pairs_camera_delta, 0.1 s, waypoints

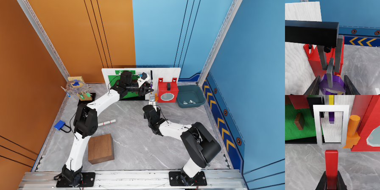R 58 84 916, 0 -39 92, 100 0 0, 15. L 58 -46 890, 96 2 28, 17 76 -63, 41. Camera 888, -1 -64 -77

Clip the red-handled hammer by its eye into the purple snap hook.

R: position x=+0 y=-8 z=+9 rotation rx=+0.0 ry=+0.1 rz=-0.5 grip=-15 | L: position x=+0 y=+1 z=-1 rotation rx=+0.2 ry=+0.0 rz=+0.2 grip=-11
